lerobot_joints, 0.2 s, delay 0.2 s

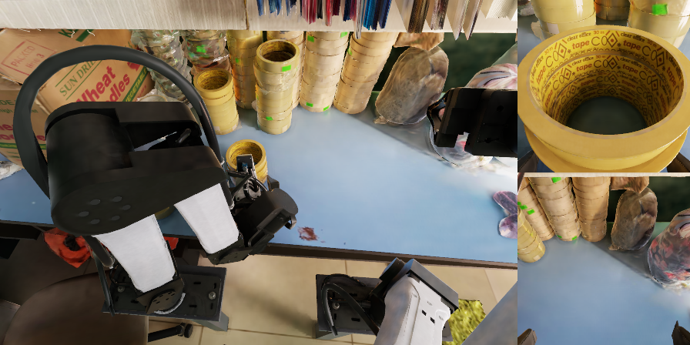R joints -42 40 65 -67 -34 -26, 191 -245 304, 83 0 -56, 0 -100 -1, 92. L joints -58 100 11 41 -58 -43, 250 71 19, 91 15 -38, 16 -99 0, 90. Camera -82 -5 552, 56 8 -83, 8 -100 -4
{"right_j1.pos": -42.4, "right_j2.pos": 40.5, "right_j3.pos": 65.1, "right_j4.pos": -67.4, "right_j5.pos": -33.8, "right_j6.pos": -26.0, "right_grip.pos": 100, "left_j1.pos": -58.3, "left_j2.pos": 99.7, "left_j3.pos": 11.4, "left_j4.pos": 40.9, "left_j5.pos": -58.0, "left_j6.pos": -42.6, "left_grip.pos": 98}

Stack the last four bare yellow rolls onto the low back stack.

{"right_j1.pos": -42.4, "right_j2.pos": 40.5, "right_j3.pos": 65.1, "right_j4.pos": -67.4, "right_j5.pos": -33.8, "right_j6.pos": -26.0, "right_grip.pos": 100, "left_j1.pos": -55.8, "left_j2.pos": 102.6, "left_j3.pos": 12.6, "left_j4.pos": 45.5, "left_j5.pos": -55.7, "left_j6.pos": -38.0, "left_grip.pos": 100}
